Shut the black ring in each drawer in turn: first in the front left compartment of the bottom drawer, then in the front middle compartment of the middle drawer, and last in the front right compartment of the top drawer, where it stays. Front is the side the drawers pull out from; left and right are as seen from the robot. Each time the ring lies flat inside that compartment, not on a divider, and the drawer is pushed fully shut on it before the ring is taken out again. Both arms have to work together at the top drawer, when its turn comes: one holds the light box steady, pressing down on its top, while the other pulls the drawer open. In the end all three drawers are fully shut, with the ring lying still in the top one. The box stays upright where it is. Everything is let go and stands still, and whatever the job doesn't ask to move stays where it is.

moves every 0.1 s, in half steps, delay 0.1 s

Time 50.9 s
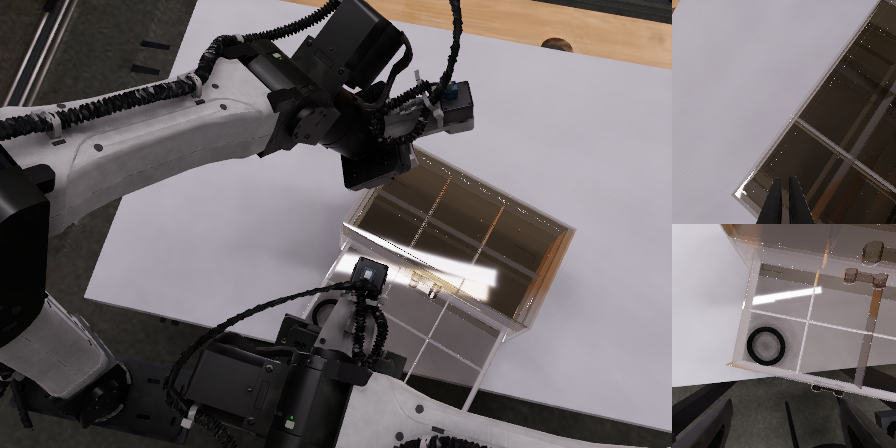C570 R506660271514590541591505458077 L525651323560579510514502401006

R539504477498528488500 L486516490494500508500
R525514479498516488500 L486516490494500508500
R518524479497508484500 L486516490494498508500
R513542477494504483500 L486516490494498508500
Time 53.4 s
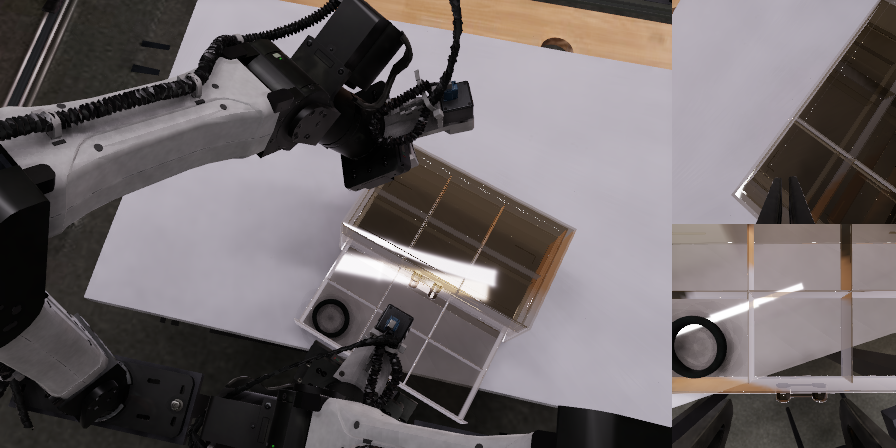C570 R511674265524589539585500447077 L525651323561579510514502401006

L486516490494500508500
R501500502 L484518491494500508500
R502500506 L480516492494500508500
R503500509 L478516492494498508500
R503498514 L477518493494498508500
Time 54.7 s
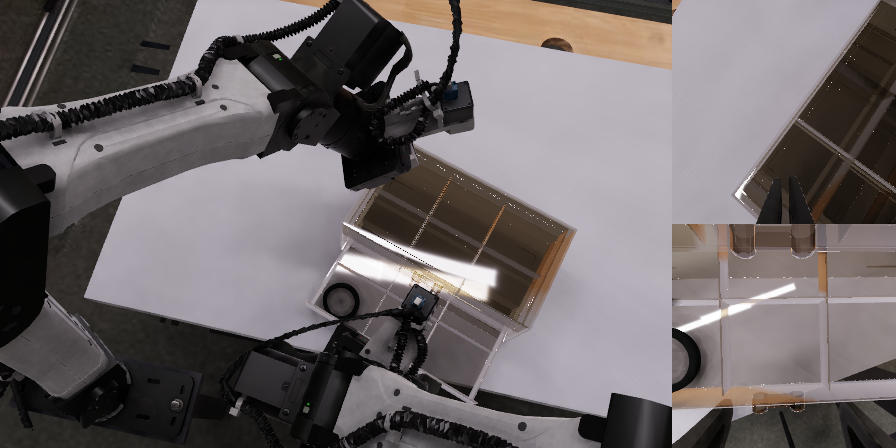C570 R519675271528590535584496445077 L525651323561579510513502401006

R497498541521494499500 L477516495495498510500
R499494547528494497500 L477516493495498510500
R499494549532496496500 L477516495494498508500
R501494552534496493500 L477516495494498508500
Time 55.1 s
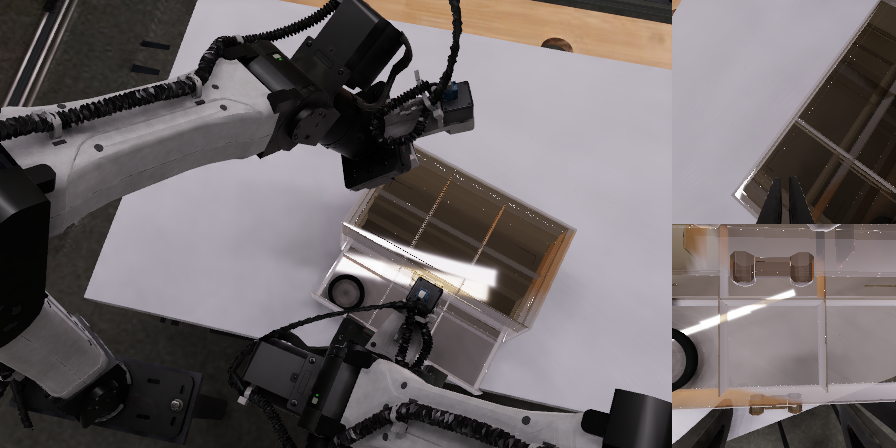C570 R522675274530586541585496447077 L525651323561579510513502401006

R503496552535496492500 L477516495494498508500
R503496552535498491500 L477516495494498508500
R504494551537498490500 L477516495494498508500
R503494552537498492500 L477516495494498508500
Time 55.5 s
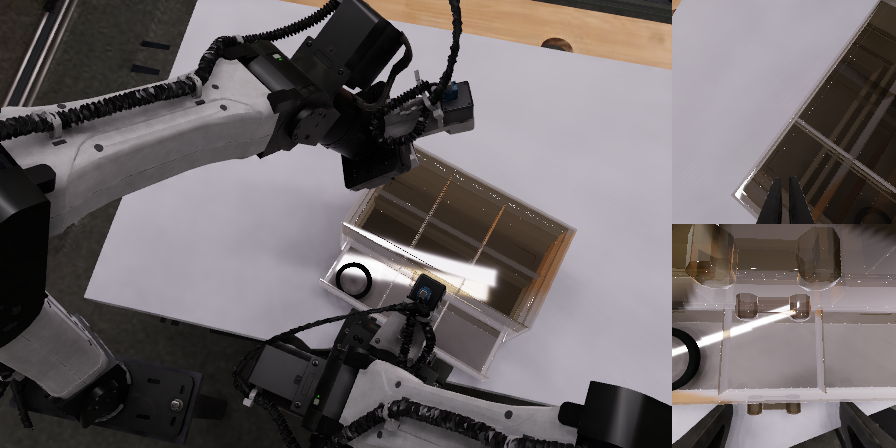C570 R524675278535579550585495448077 L525651323561579510513502401006

R504492551537498492500 L477516495494498508500
R504492551537500492500 L477516495494498508500
R504492551537500492500 L477516495494498508500
R504492551538500494500 L477516495494498508500
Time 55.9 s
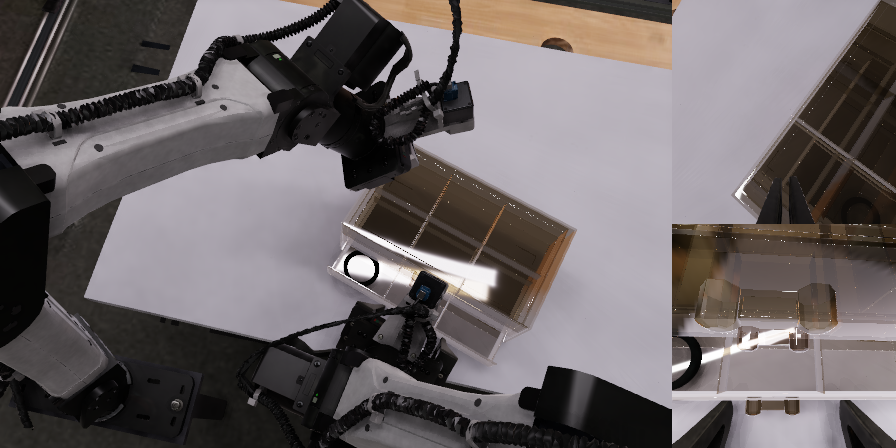C570 R527675282540570559586495448077 L525651323561579510513502401006

R503490547535500497500 L477516495494498508500
R497490543531500498500 L477516495494498508500
R493490536527498499500 L477516495494498508500
R492490532525498498500 L477516495494498508500
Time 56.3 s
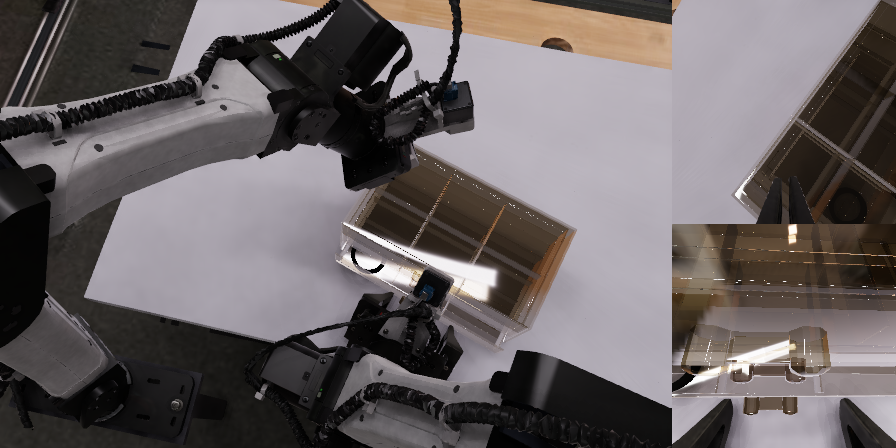C570 R529675286542563565585497448077 L525651323561579510513502401006

R492490526521498499500 L477516495495498510500
R491492524517498501500 L477516493495498510500
R491492524515500501500 L477516495494498508500
R494494525517500501500 L477516495494498508500
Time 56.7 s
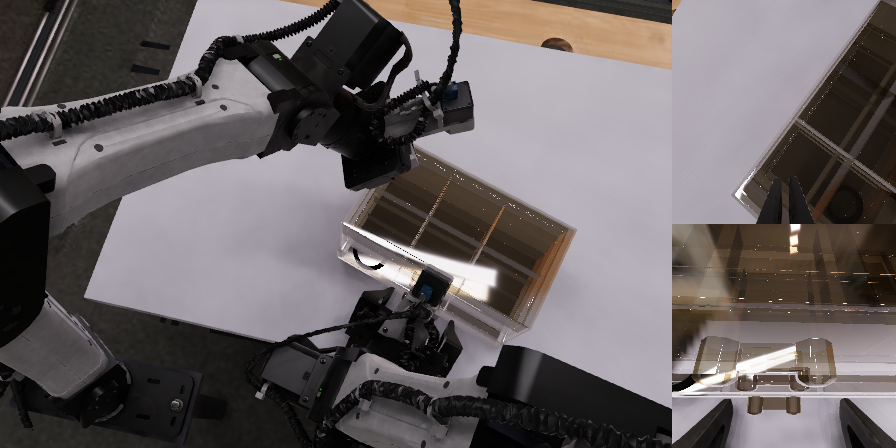C570 R529675287543561567585498448077 L525651323561579510513502401006

R494494527517498501500 L477516495494498508500
R495494529517498501500 L477516495494498508500
R494492525515498499500 L477516495494498508500
R491492522515498499500 L477516495494498508500
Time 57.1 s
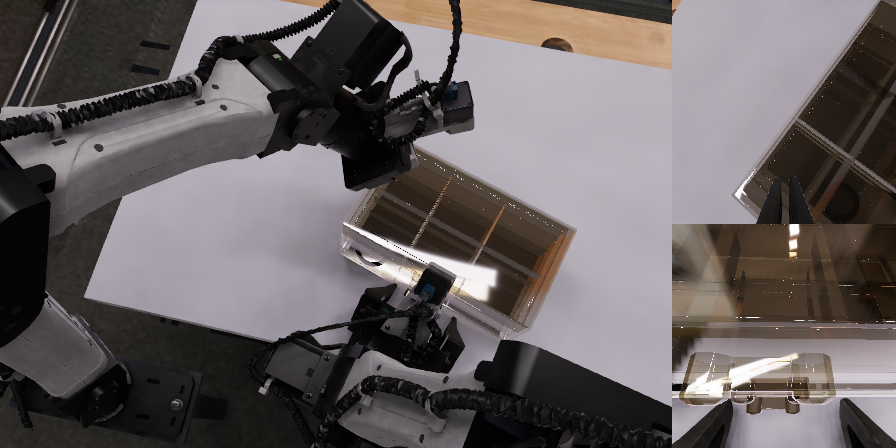C570 R530675288544559568585498447077 L525651323561579510513502401006

R490492520513498500500 L477516495494498508500
R489492518513498502500 L477516495494498508500
R489492518513498502500 L477516495494498508500
R489492518513498502500 L477516495494498508500
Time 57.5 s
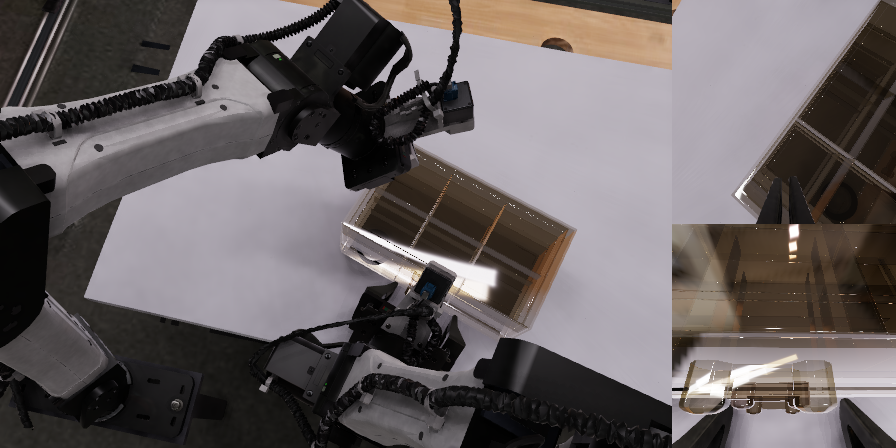C570 R530675289543558569585499448077 L525651323561579510513502401006

R491494516511498501500 L477516495494498508500
R493496511506498500500 L477516495494498508500
R496498508 L477516493494498508500
R497498503 L477516495494498508500
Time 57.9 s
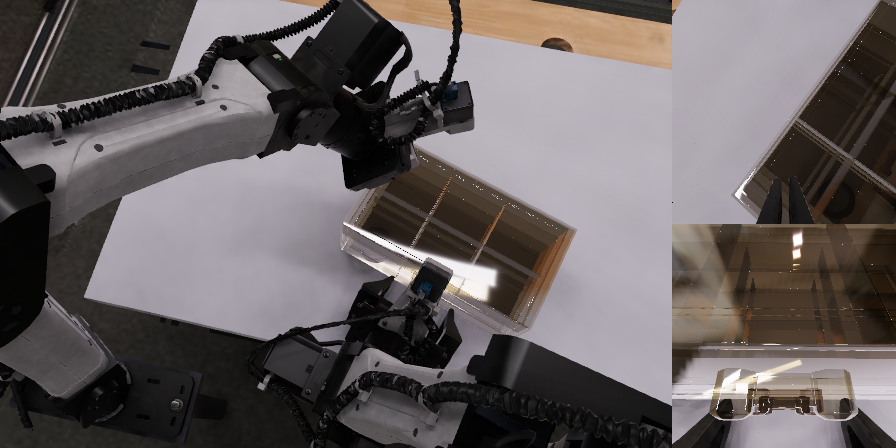C570 R529674290543555572586501449077 L525651323561579510513502401006

L477516495495498510500
L477516495495498510500
L477516495495498510500
R501498504 L477516495495498510500
R502498506 L477516495495498510500
R502500506 L477516495495498510500
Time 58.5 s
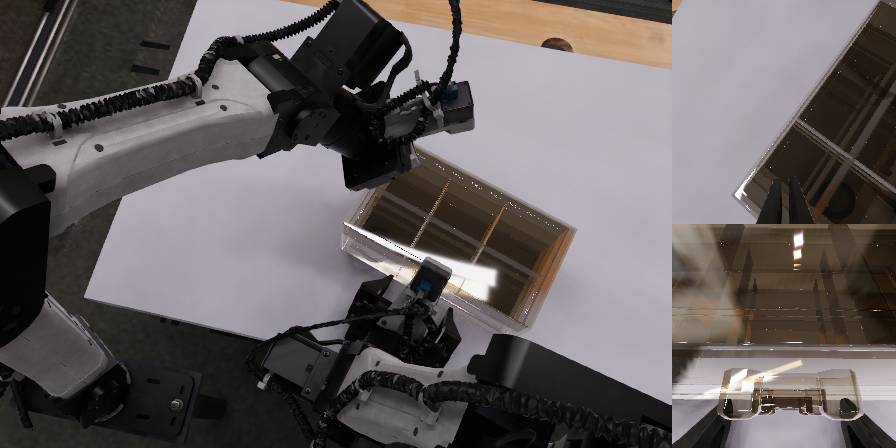C570 R529674291543555572586501449077 L526651323561578510513502401006

R503500503 L477516493495498510500
L477516495495498510500
L477516493495498510500
L477516493495498510500
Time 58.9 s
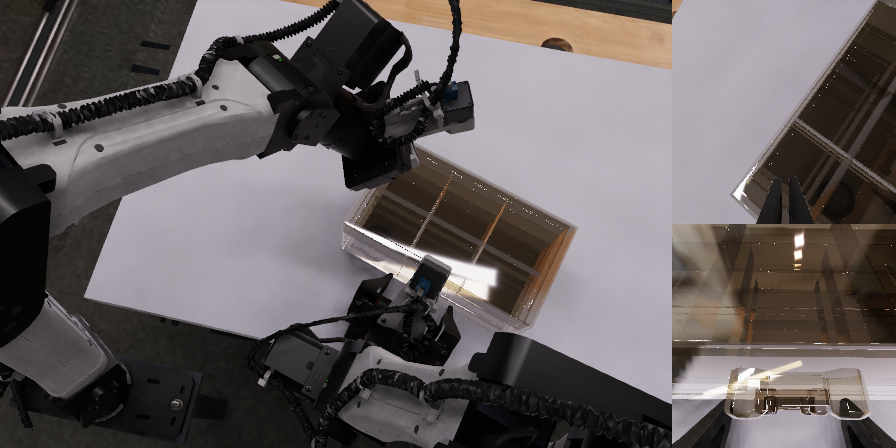C570 R529674291542555572586501449077 L526651323561578510513502401006

L477516495495498510500
L477516495495498510500
L477516493495498510500
L477516493495498510500
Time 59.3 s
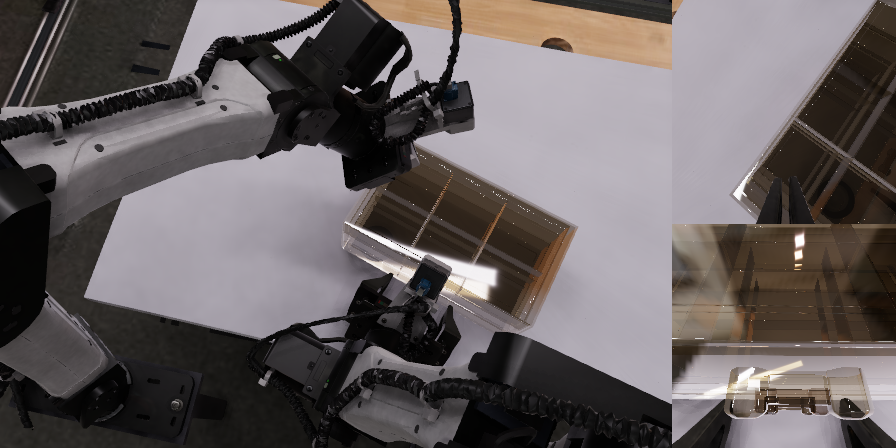C570 R529674291542555572586501449077 L526651323561578510513502401006

L477516493495498510500
L477516493495498510500
L477516493495498510500
L477514495495498510500
L477514493495498510500
R501498497500502500460 L477514493495498510500
R501498496500500500460 L477516493495498510500
R500498494500500500474 L477516493495498510500
R498500494498500501494 L477516493495498510500
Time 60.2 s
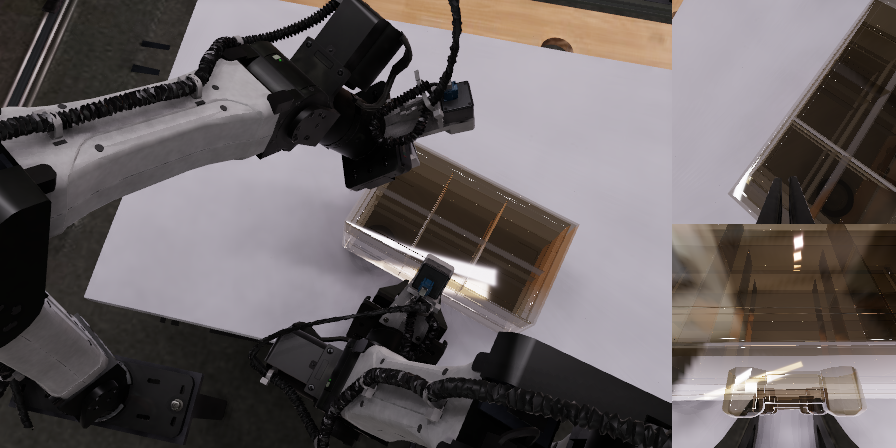C570 R530674291543554572586501448036 L526651323561578510513502401006

R496500495 L477514493495498510500
R494500496 L478514492495498510500
R493500492495500504500 L478514492495498510500
R490500489493500504500 L478514492495500510500
R487502481486500509500 L478514492495498510500
R485502473480500511500 L478514492495498510500
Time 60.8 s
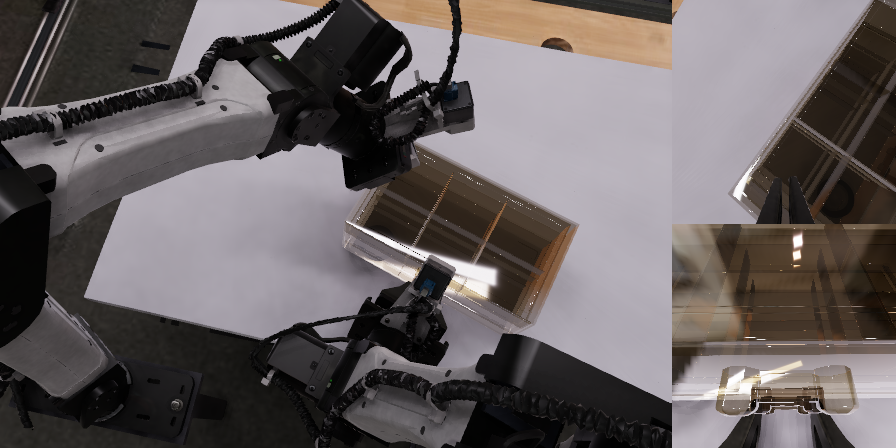C570 R530674290542556572586501448036 L526651323561578510513502401006

R481502468475500513500 L478514492495498510500
R478502465473502513500 L477514493495498510500
R477504463471502514500 L478514492495498510500
R477504461469502515500 L478516492493498511500
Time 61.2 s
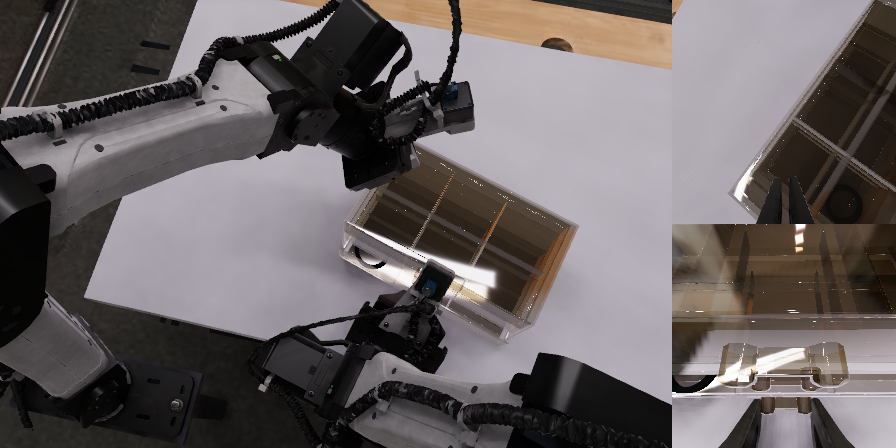C570 R527674287538564567586503448036 L526651323562578510513502401006

R476506460467502515500 L478514492495498510500
R475506458465502516500 L478514492495498510500
R475506456465500516500 L478514492495498510500
R474508454465500516500 L479514494495498510500
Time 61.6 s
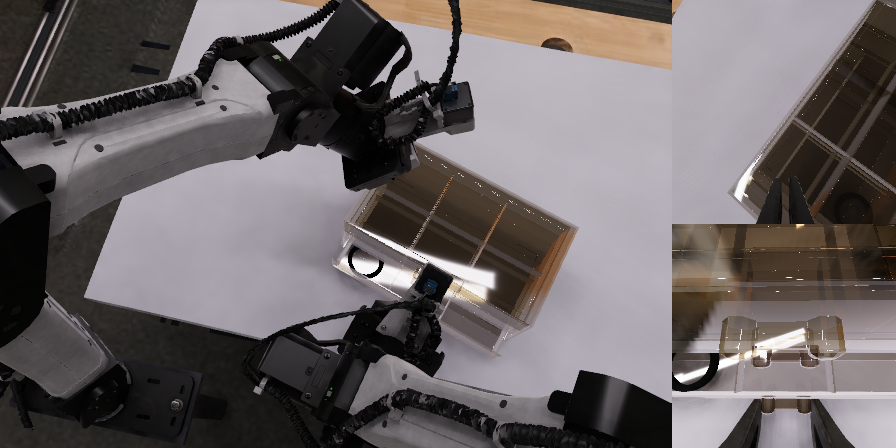C570 R525674284534573559585503448036 L526651323562578509513502401006

R473508452463500515500 L479516494495498510500
R471508451463500515500 L479514494495498510500
R470508449461500517500 L479514494495498510500
R470508447460498518500 L479514494495498510500
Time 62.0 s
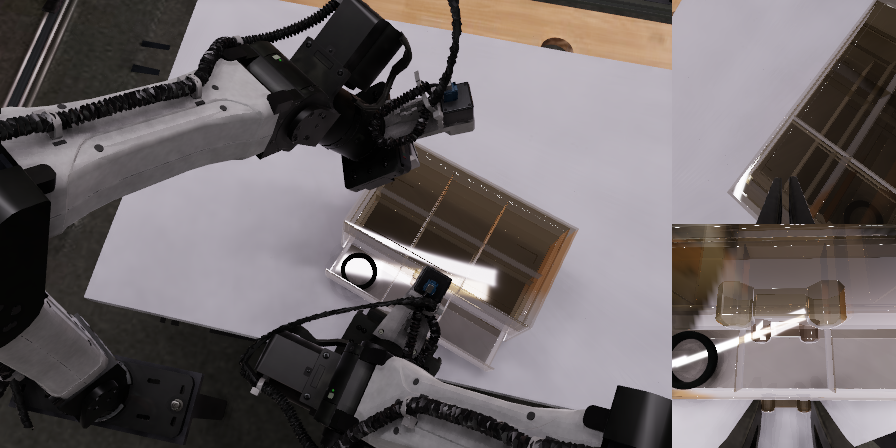C570 R523674280529580552585503447036 L526651323562578509513502401006

R469508445465498514500 L479514494495498510500
R469508445470498510500 L479516494495498510500
R469508445475500506500 L479514494495498510500
R469508445478500505500 L478514492495498510500
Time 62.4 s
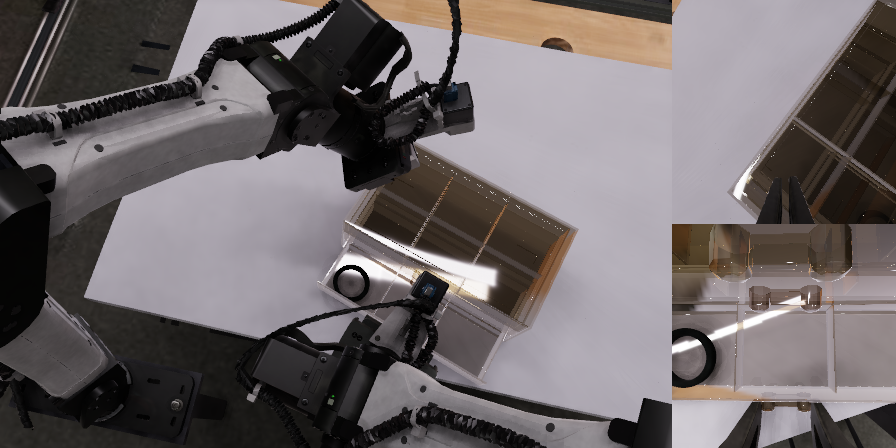C570 R520674275525585546585503447036 L526651323562578509513502401006

R470508447482500504500 L478514492495498510500
R470508449484500503500 L479514494495498510500
R471508451484502501500 L479514494495498510500
R472508453484502501500 L479514494495498510500
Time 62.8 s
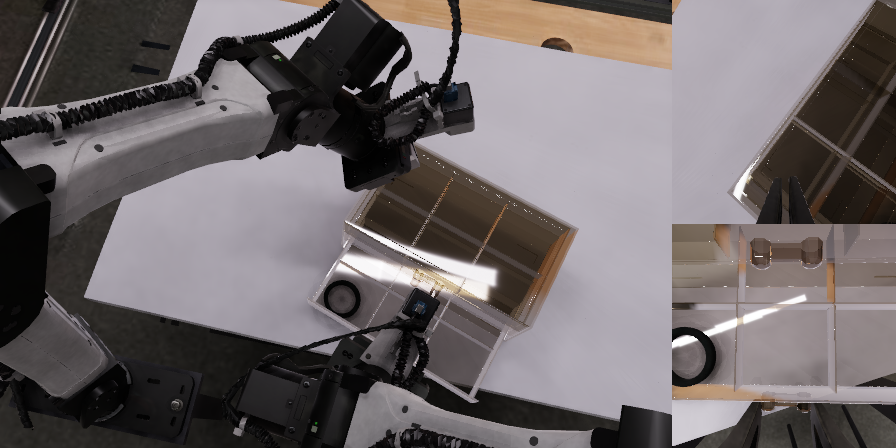C570 R518674271524586545585503448036 L526651323562578509513502401006

R473506456484502501500 L481514494495498510500
R476506460484502503500 L478514492495498510500
R477506463486502503500 L479514494495498510500
R480506466485502501500 L479514494495498510500
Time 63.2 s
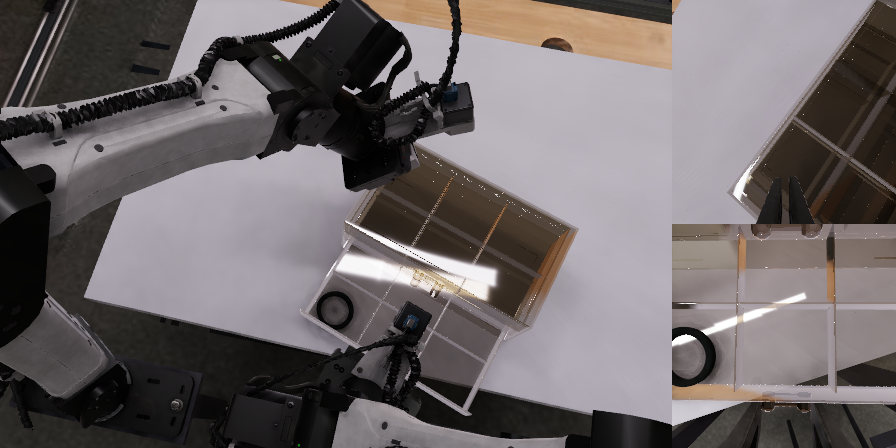C570 R516674268524586544585503448036 L526651323562578509513502401006

R482506470485502501500 L479514494495498510500
R485506475485502501500 L481514494495498510500
R486506477485502501500 L479514494495498510500
R486506477485502501500 L479514494495498510500
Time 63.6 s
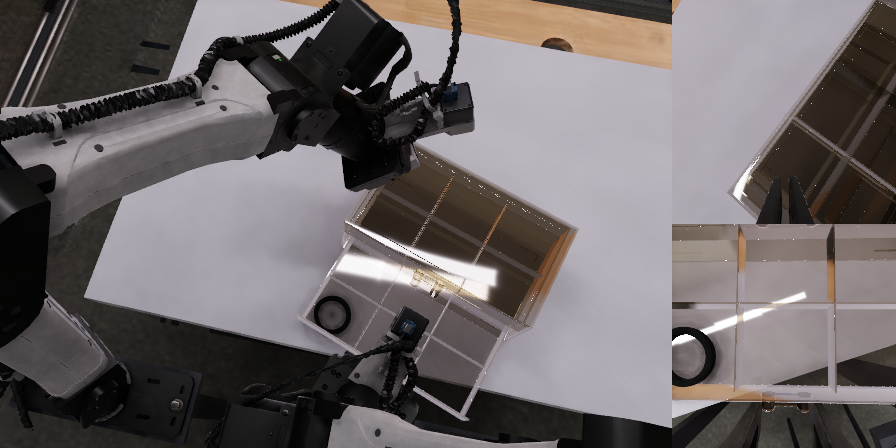C570 R515674267524586544585503448036 L526651323562578509512502401006

R486506477485502501540 L479514494495498510500
R489506479488500502540 L481514494495498510500
R495506485492500501524 L481514494495498510500
R502504493 L479514494495498510500
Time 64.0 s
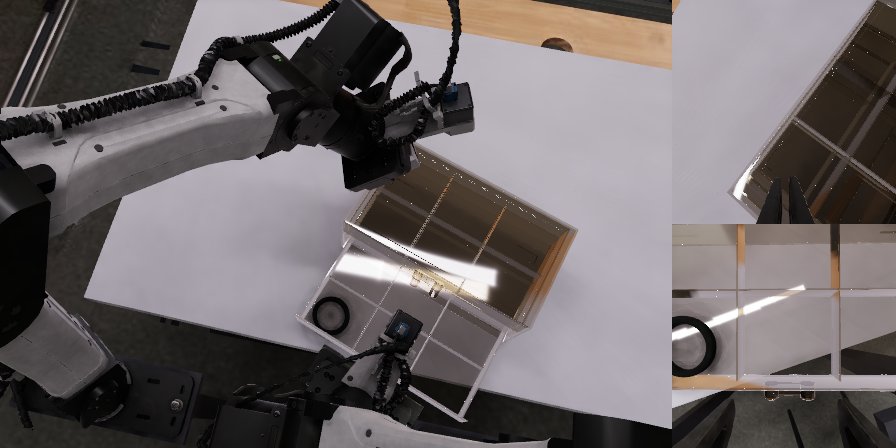C570 R513675264523589539585502447076 L526651323562578509512502401006

R504502499 L479514494495498510500
L479514494495498510500
L481514494495498510500
L479514494495498510500
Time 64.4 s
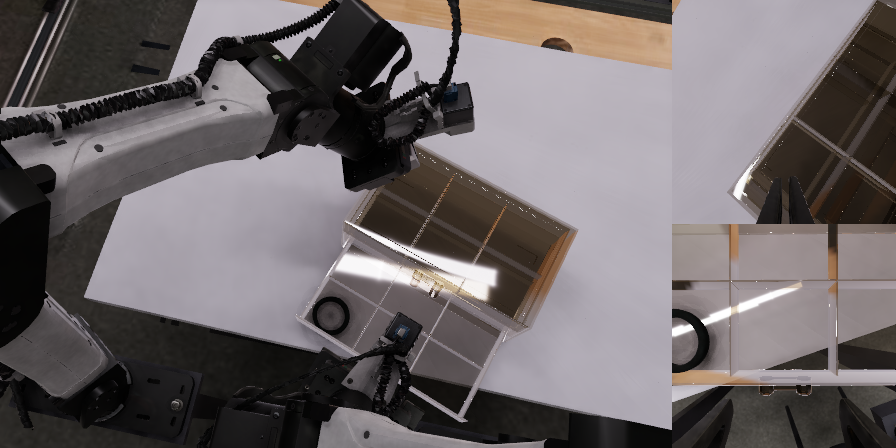C570 R513675264523589538584501446077 L526651323562578509512502401006

L479514494495498510500
L479514494495498510500
R492492509 L481514494495498510500
R482484515 L481514494495498510500
R475458519 L479514494495498510500
R473436522 L479514494495498510500
R499422523 L479514494495498510500
R525418523501496496500 L481514494495498510500
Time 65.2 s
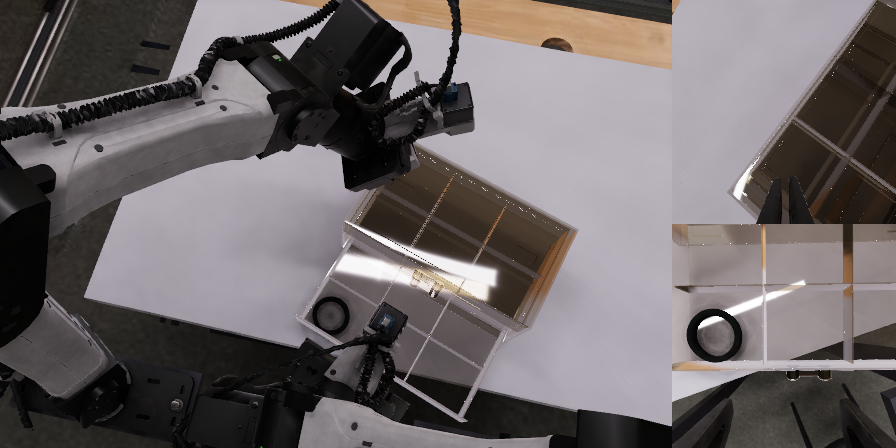C570 R507668266522590538584502446077 L526651323562578509512502401006

R534428518503496497500 L479514494495498510500
R525440511504494499500 L479514494495498510500
R509454520506478500500 L479514494495498510500
R498458532509462503500 L481514494495498510500
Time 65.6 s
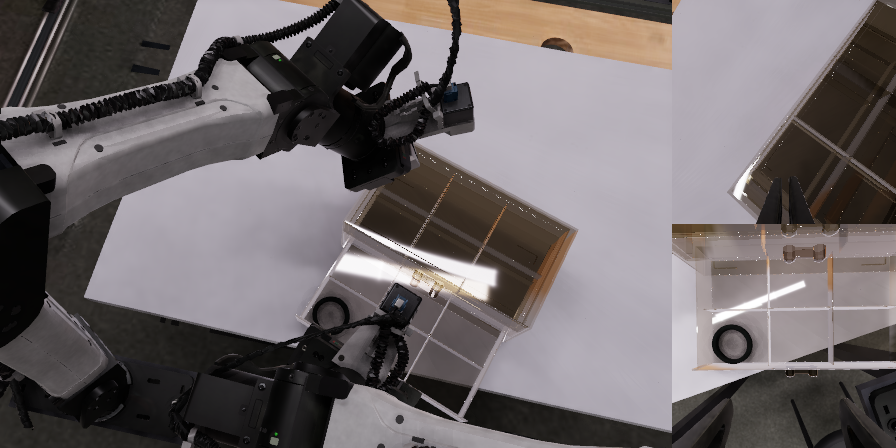C570 R511659267521590538585502447077 L526651323562578509512502401006

R486464553514436504460 L481514494495498510500
R477472565518414503460 L479514494495498510500
R470486573521400499460 L479514494495498510500
R462496576523392499479 L479514494495498510500
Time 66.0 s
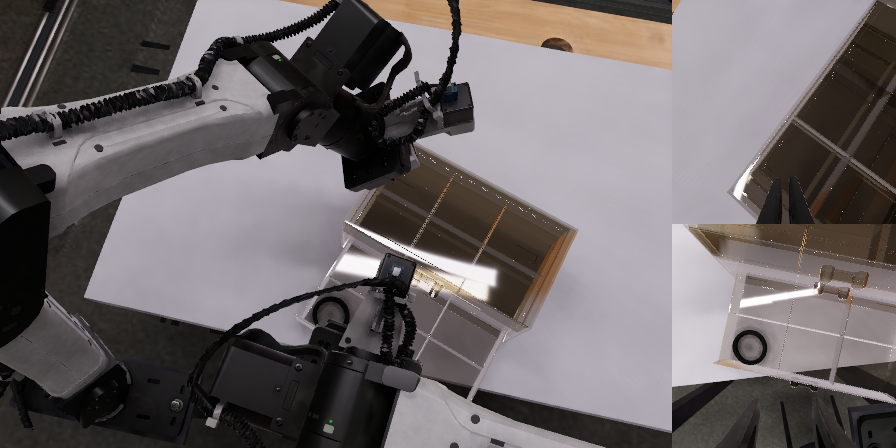C570 R511655274508589544597503476029 L526651323562578509512502401006

R451508575523386501489 L481514494495498510500
R441520570520382504500 L479514494495498510500
R437528553517396507500 L479514494495498510500
R434528541516412511500 L479514494495498510500
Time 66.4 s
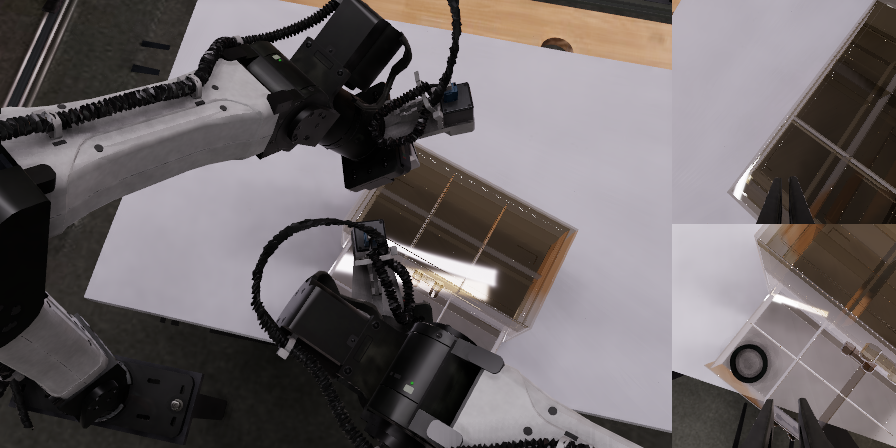C570 R512661282493589544598497522018 L526651323562578509512502401006

R437520527516438516500 L481514494495498510500
R444516523514460516500 L481514494495498510500
R453504522512476517500 L479514494495498510500
R461496522512486517500 L479514494495498510500
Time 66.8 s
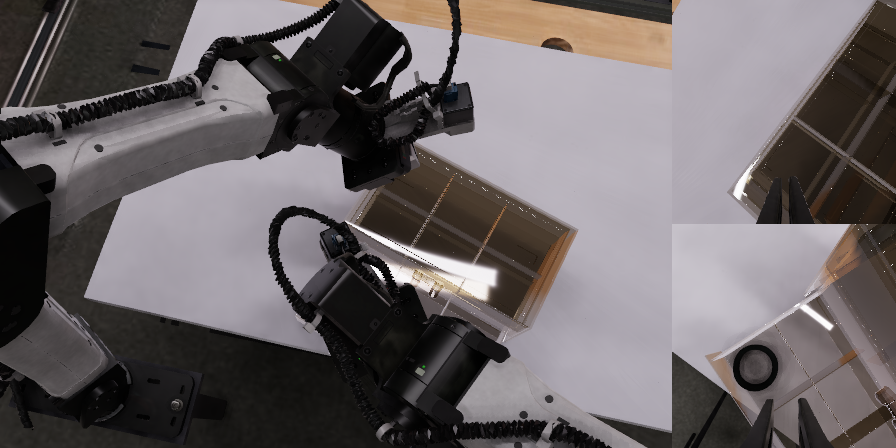C570 R509666283483590541590497544018 L526651323562578509512502401006

R465488522512490517500 L479514494495498510500
R468490519512494517500 L481514494495498510500
R470490518511494515500 L479514494495498510500
R472490518511496515500 L479514494495498510500
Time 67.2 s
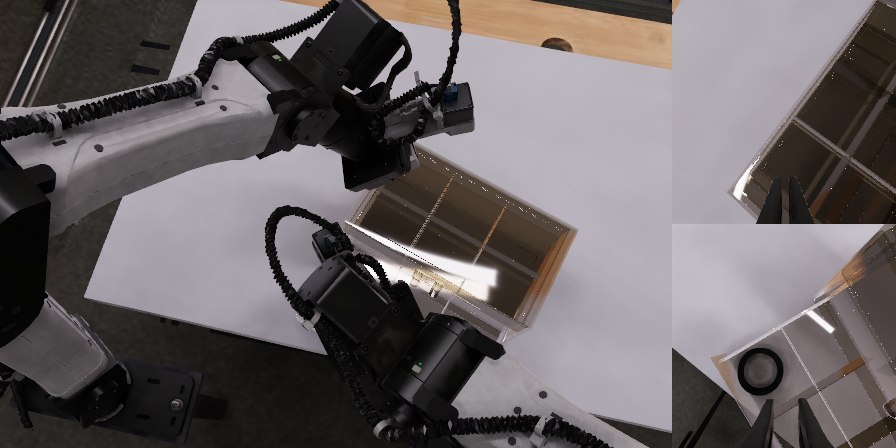C570 R508666283481589541589498546018 L526651323562578509512502401006

R474490517509496516500 L479514494495498510500
R476488516509498514500 L481514494495498510500
R480486515508498512500 L481514494495498510500
R483486512508500510500 L479514494495498510500
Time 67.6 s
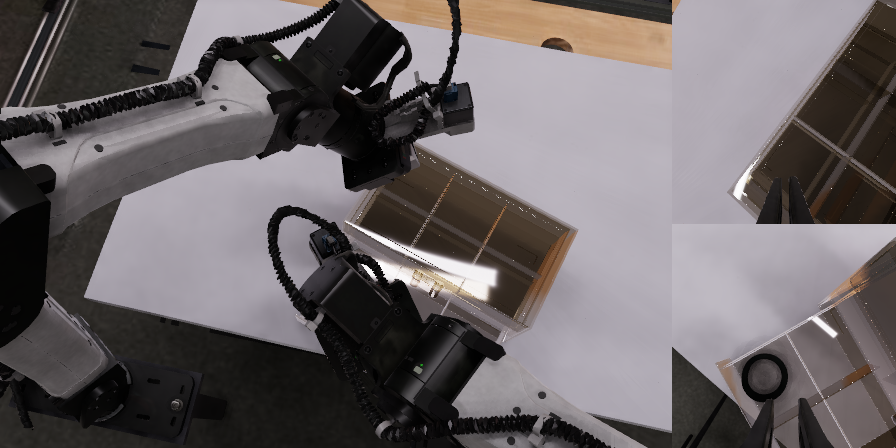C570 R506666285477587543588500547018 L526651323562578509512502401006

R491490509504500507500 L479514494495498510500
R496494506 L479514494495498510500
R499496503 L481514494495498510500
L479516494495498510500
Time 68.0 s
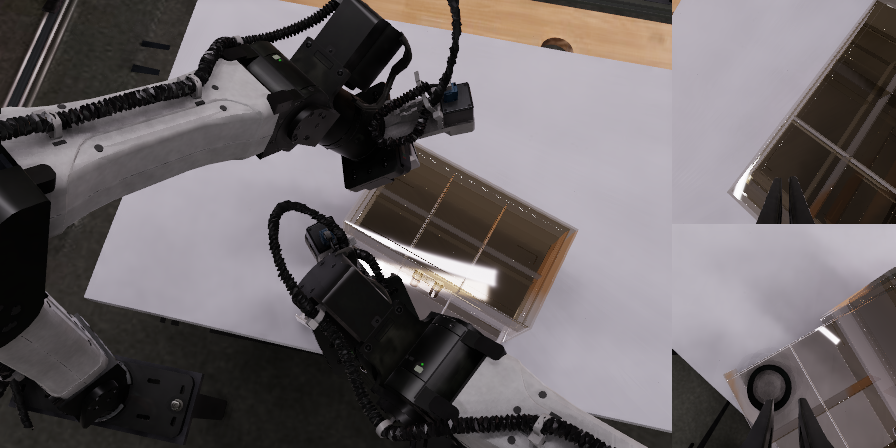C570 R504665286475586545588501547018 L526651323562578509512502401006

L479514494495498510500
L479514494495498510500
L481514494495498510500
L481514494495498510500
R501514497499502498500 L479514494495498510500
R501528497499506498500 L479514494495498510500
R501538497 L479514494495498510500
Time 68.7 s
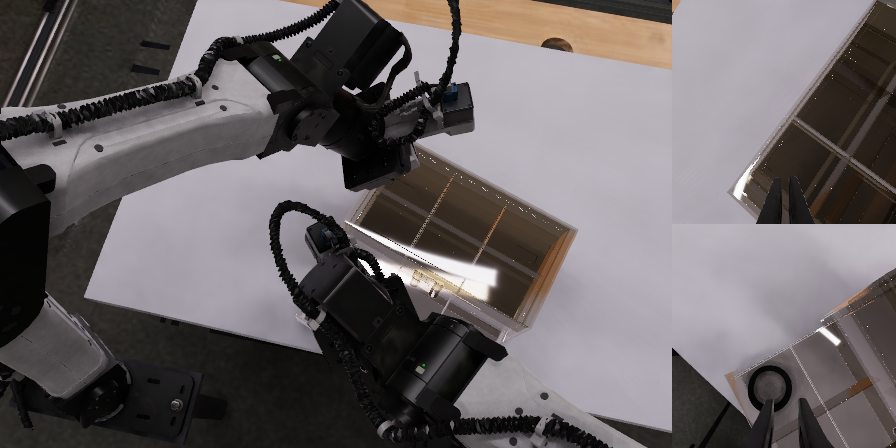C570 R505665286475586545588501547018 L526651323562578509512502401006

R500540500 L481514494495498510500
R497536503 L481514494495498510500
R494532506 L481514494495498510500
R494530506 L479514494495498510500
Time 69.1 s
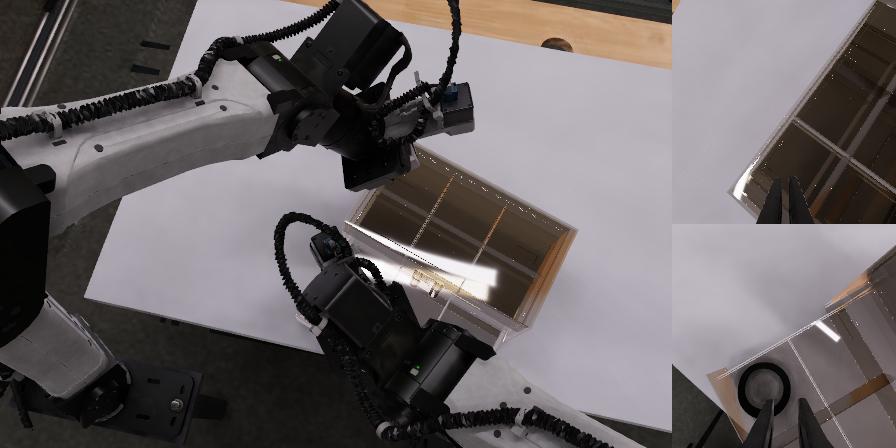C570 R506672285476587544588501547018 L526651323562578509512502401006

R494530506 L479514494495498510500
R496524506 L479514494495498510500
R496518506 L479514494495498510500
R496510506 L479514494495498510500
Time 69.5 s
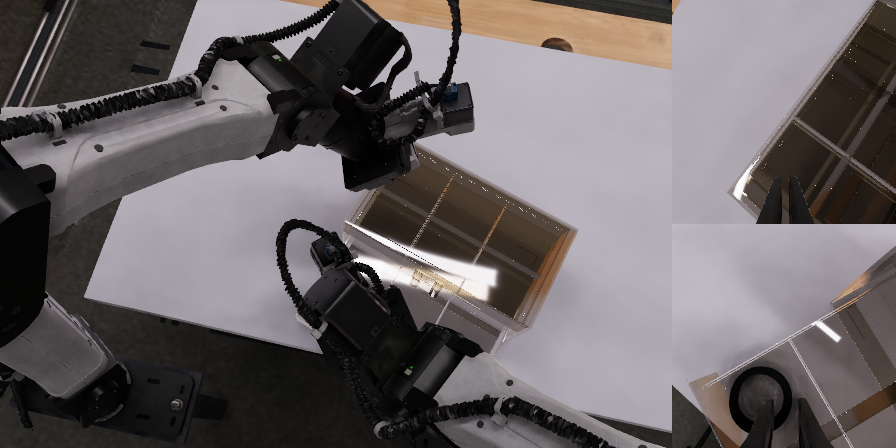C570 R505675285475586544588501547018 L526651323562578509512502401006

R497508503 L479514494495498510500
R499508503 L481514494495498510500
R502508499 L481514494495498510500
R502508499 L481514494495498510500
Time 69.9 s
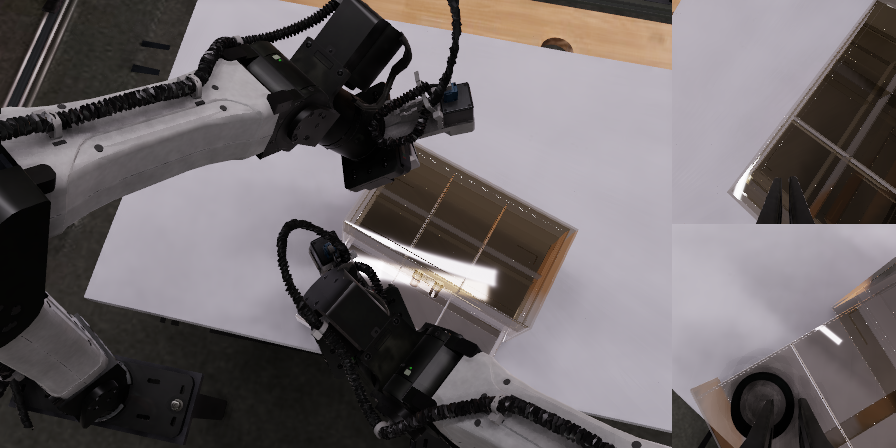C570 R505675286474586545588502547018 L526651323562578509512502401006

R502508499 L479514494495498510500
R503508501 L479514494495498510500
R504504501 L479514494495498510500
R502502499 L479514494495498510500
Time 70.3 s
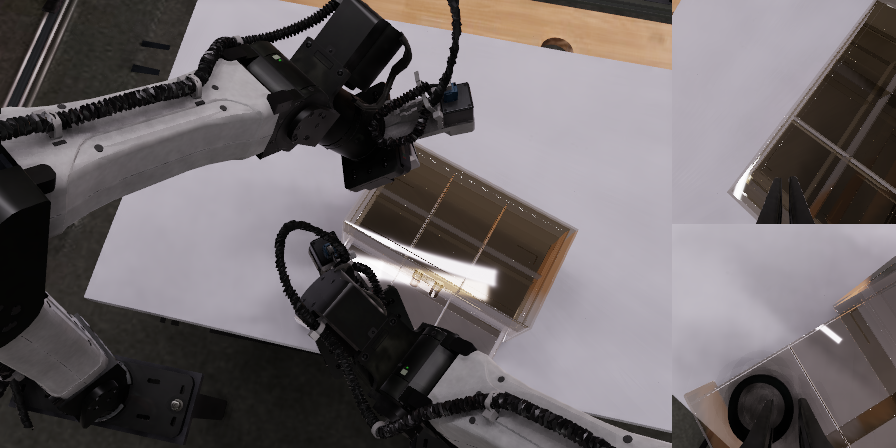C570 R505676286475586545589502545018 L526651323562578509512502401006

L479514494495498510500
L479514494495498510500
L481514494495498510500
L481514494495498510500
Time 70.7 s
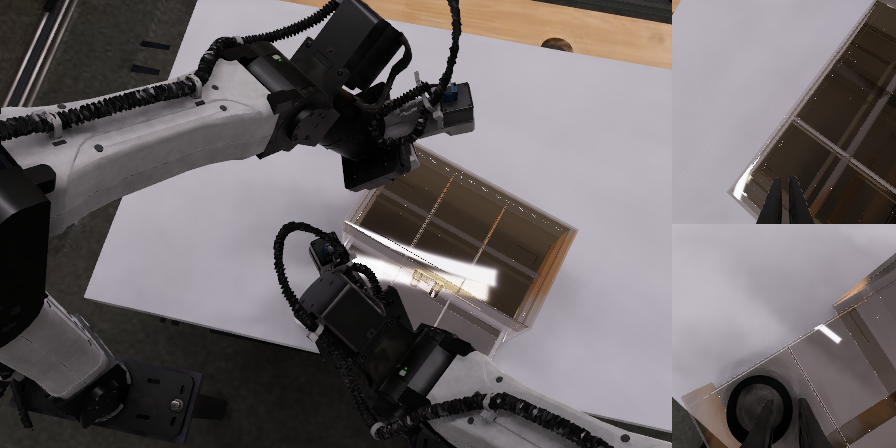C570 R505676286476586545589501545018 L526651323562578509512502401006

R502504499 L481514494495498510500
R502506499 L479514494495498510500
R502506499 L479514494495498510500
R502506499 L479514494495498510500
R501506497500498500482 L479514494495498510500
R503506497500498500482 L479514494495498510500
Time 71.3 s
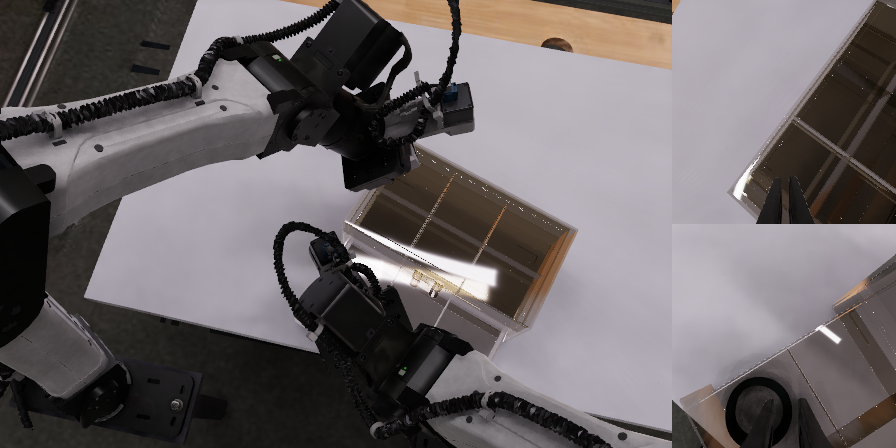C570 R504676286476585546589502545008 L526651323562578509512502401006

R505506496499498498493 L479514494495498510500
R505506496497498499493 L481514494495498510500
R504506494497498499494 L481514494495498510500
R504506494 L481514494495498510500
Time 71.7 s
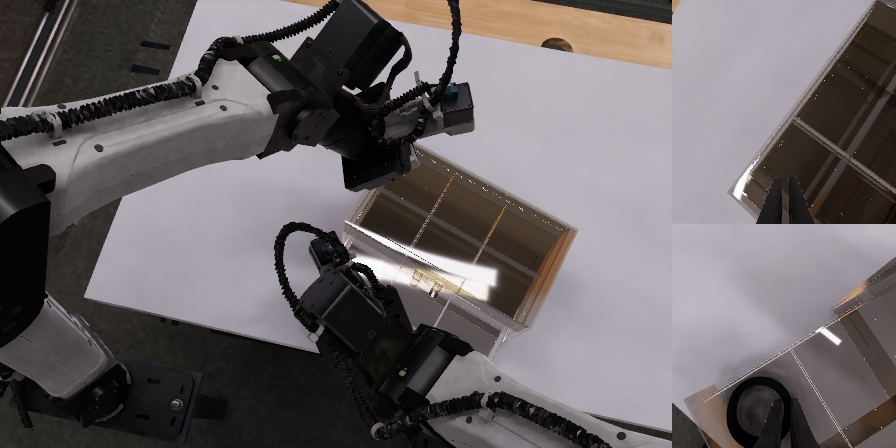C570 R504676286475585547590502545007 L526651323562578509512502401006

R504506494 L479514494495498510500
R504498494 L479514494495498510500
R504492494 L479514494495498510500
R504478494 L479514494495498510500
R504466494 L479514494495498510500
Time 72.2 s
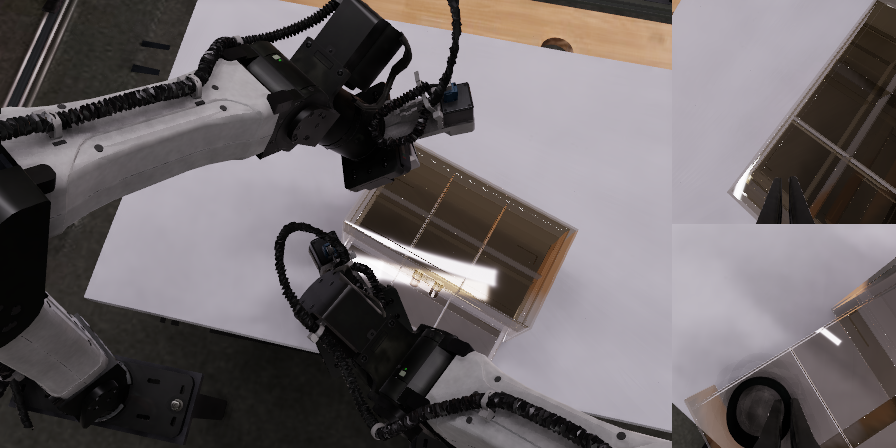C570 R505676286476585546590501545007 L526651323562578509512502401006

R499434498500498500494 L479514494495498510500
R491406505504498505494 L481514494495498510500
R488362508506498511494 L481514494495498510500
R493338504505498509494 L481514494495498510500
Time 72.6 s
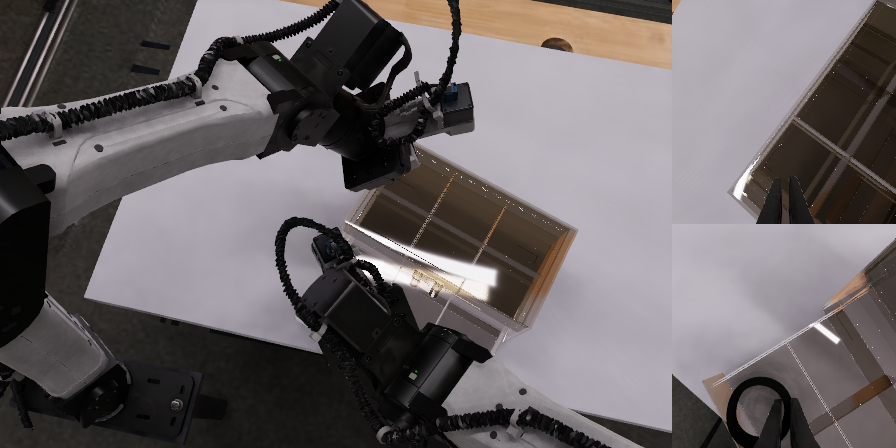C570 R505669286475585547590502545007 L526651323562578509512502401006

R516340497 L479514494495498510500
R537354490 L479514494495498510500
R585408490495496491494 L479514494495498510500
R620450494494496489494 L479514494495498510500
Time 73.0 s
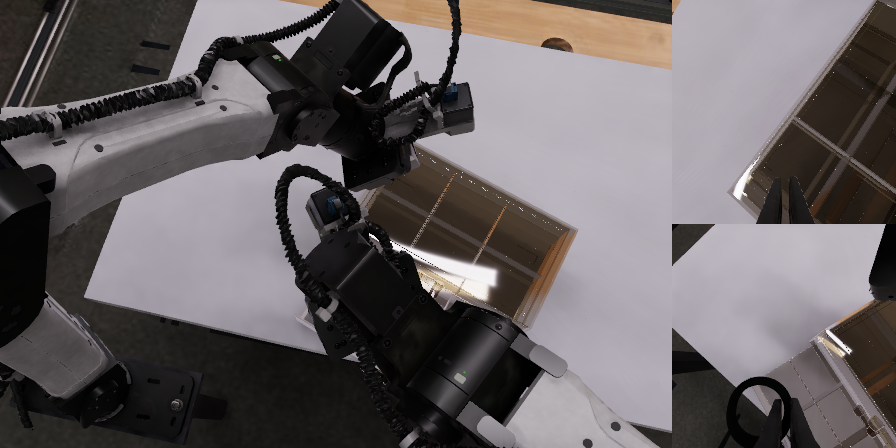C570 R506642289471580552590505543007 L526651323562578509512502401006

R641480493494492487494 L479514494495498510500
R632492492494484489494 L479514494495498510500
R621500489495476491494 L481514494495498510500
R608502489496470493494 L481514494495498510500
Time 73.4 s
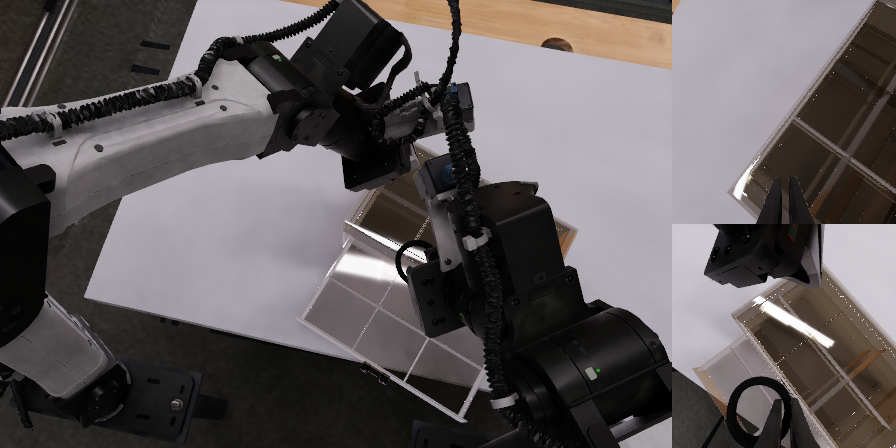C570 R530640293481582554594501533007 L526651323562578509512502401006

R592502490497466497494 L479514494495498510500
R575500496497464499494 L479514494495498510500
R547500501499464503494 L479514494495498510500
R530496507504466505494 L481514494495498510500
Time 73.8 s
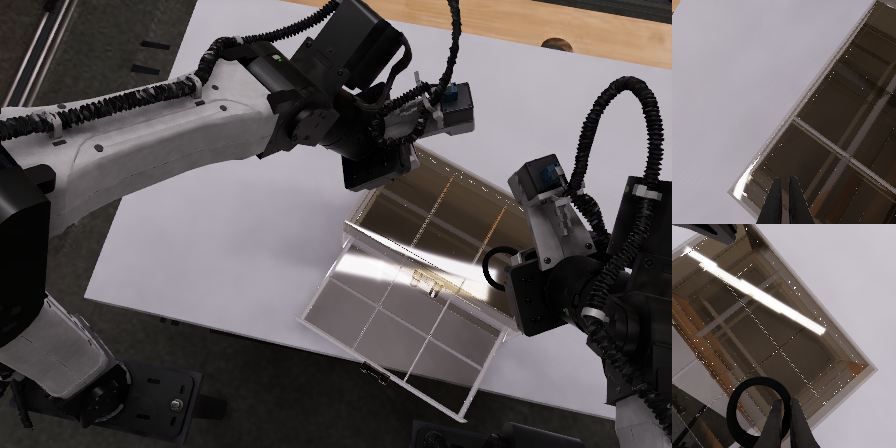C570 R553646292483587546594501533007 L526651323562578509512502401006

R509492509508470506494 L479514494495498510500
R499492509508476506494 L479514494495498510500
R491494509508482506494 L479514494495498510500
R489498510508488506494 L481514494495498510500
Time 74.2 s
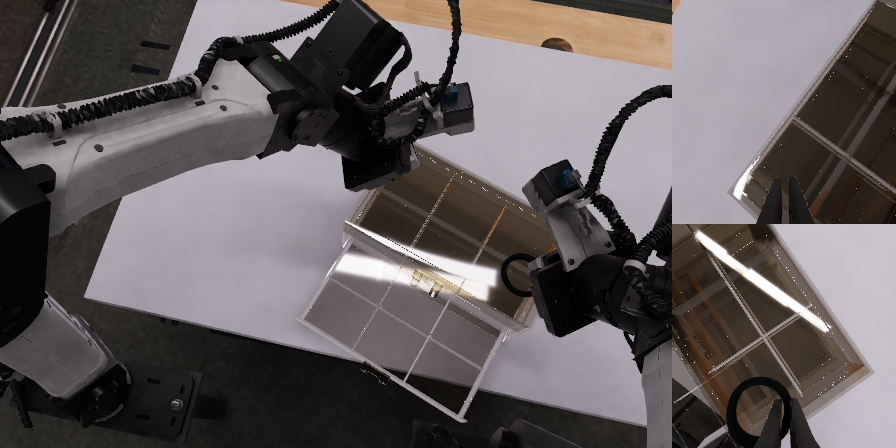C570 R555649292478588542591503542007 L526651323562578509512502401006

R488502508510492505494 L481514494495498510500
R490506508508494506494 L479514494495498510500
R491504509510494505494 L479514494495498510500
R492496513512494504494 L479514494495498510500
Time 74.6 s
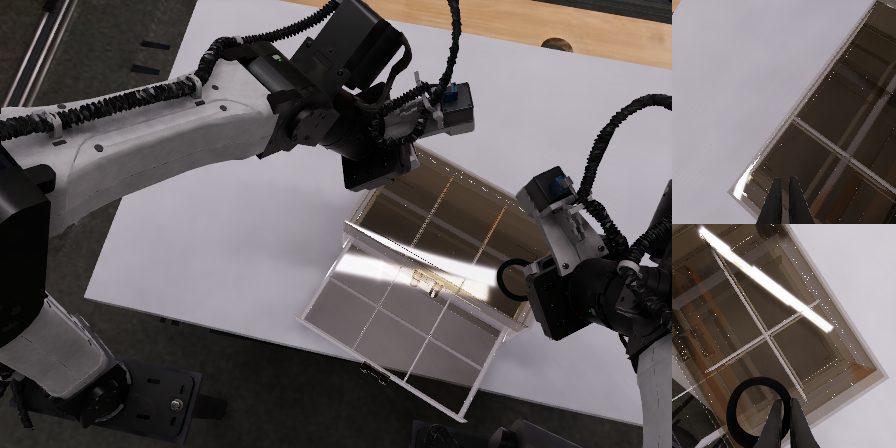C570 R555651292477588542590503543007 L526651323562578509512502401006

R492500509510494505494 L481514494495498510500
R493502504506496504494 L479514494495498510500
R494502500503496503494 L479514494495498510500
R493502498 L479514494495498510500
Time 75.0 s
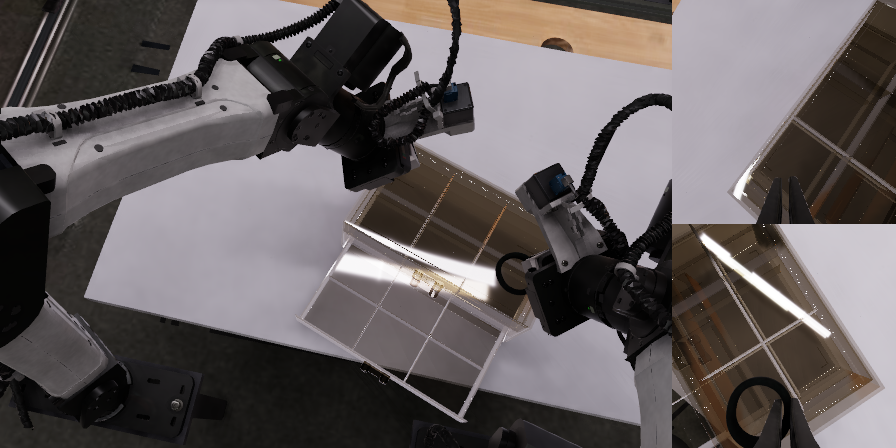C570 R555651294476586544590502544007 L526651323562578509512502401006

R493502498 L481514494495498510500
R493502498 L481514494495498510500
R495502497 L479514494495498510500
R495502497 L479514494495498510500
R495502497 L479514494495498510500
R493502498 L481514494495498510500
R493502498501496504514 L481514494495498510500
R495502497501496504510 L479516494495498510500
R494502496501496504507 L479514494495498510500
R492502494 L479514494495498510500
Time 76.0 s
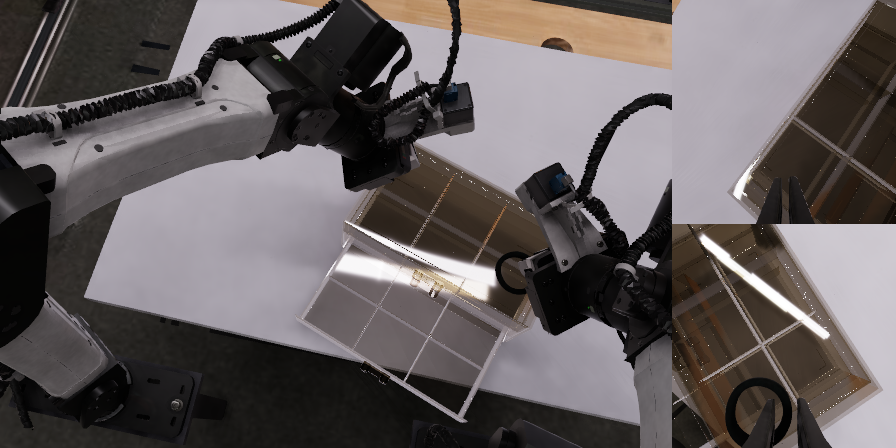C570 R555651294476586545590502545017 L526651323562578509512502401006

R492502494 L481514494495498510500
R494502494 L479516494495498510500
R494502494 L479514494495498510500
R494502494 L479514494495498510500
